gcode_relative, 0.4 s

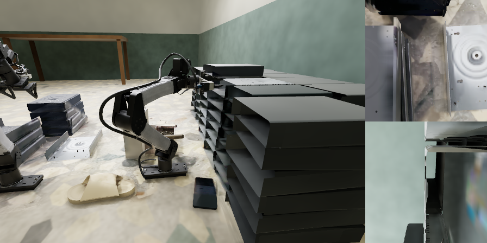R 73 -568 397, -19 -98 -1, -1 1 -100, 19. L 271 347 320, 47 -1 -88, -3 -100 0, 92. Camera -682 -289 514, 92 -14 -36, -15 -99 0

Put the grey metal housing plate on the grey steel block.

T1 G91 G1 X0.3 Y-6.2 Z-0.5 A0.4 B0.3 C0.0 S50.1
